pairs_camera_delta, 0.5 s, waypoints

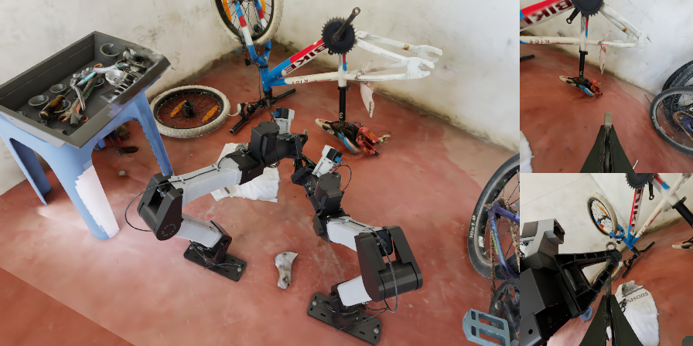R 121 -48 1030, -29 -77 56, 71 21 67, 7. L 134 -106 1044, 73 -37 58, 66 14 -74, 6. Camera 983, -1 -69 -72

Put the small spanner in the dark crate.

R: position x=+3 y=+0 z=-1 rotation rx=-0.1 ry=+0.1 rz=-0.1 grip=+39 | L: position x=-3 y=-3 z=+0 rotation rx=+0.6 ry=+0.0 rz=-0.7 grip=-6
